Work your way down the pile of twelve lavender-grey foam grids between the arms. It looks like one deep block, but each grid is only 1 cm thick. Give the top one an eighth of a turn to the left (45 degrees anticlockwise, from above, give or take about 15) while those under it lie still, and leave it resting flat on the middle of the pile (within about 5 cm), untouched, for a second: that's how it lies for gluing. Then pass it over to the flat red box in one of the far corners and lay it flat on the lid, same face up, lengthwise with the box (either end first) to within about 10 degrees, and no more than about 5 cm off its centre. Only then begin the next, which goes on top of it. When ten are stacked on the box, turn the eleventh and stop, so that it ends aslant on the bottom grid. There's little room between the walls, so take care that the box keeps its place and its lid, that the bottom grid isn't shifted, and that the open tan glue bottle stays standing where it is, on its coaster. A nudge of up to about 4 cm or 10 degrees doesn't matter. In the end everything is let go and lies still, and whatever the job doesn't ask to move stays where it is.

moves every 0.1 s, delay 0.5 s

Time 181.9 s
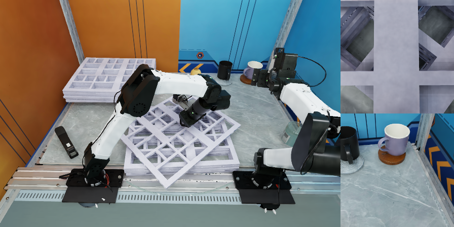C541 R605610432524538589597496476093 L518653405469587538574497567033

L496502500
L499503499499500501500
L503505499499502501500
L504505499499503501500
L504504499499503501500
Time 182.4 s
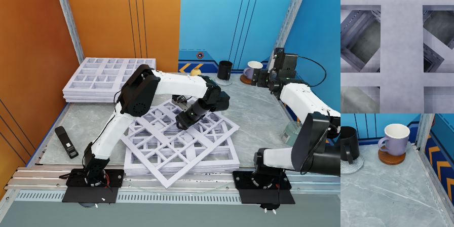C541 R605610432524538589597496476093 L517654405468587537573498568060

L504502499
L504500499
L504500499
L504500499
L504500500
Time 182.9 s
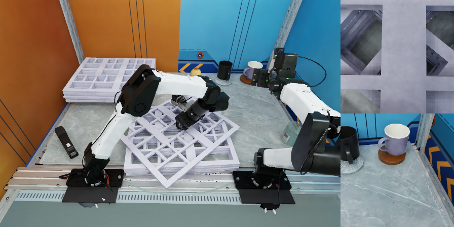C541 R605610432524538589597496476093 L517655405467587536573499569060

L504500500
L503500500
L503499500
L502498501
L502498501
L501498500
